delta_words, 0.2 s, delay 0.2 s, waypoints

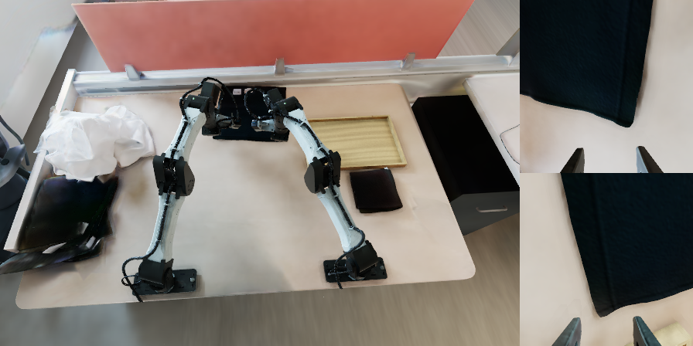R 82 910 657, 2 96 27, 17 -27 95, 39. L -182 883 672, 3 94 35, 2 35 -94, 39. Camera 956, 0 88 47, 100 0 0

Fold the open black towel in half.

R left 2 down 24 away 1 tipnear 1 ccw 3 tipright 1 close 1 L right 2 down 38 away 2 tipnear 2 cw 3 tipleft 1 close 1
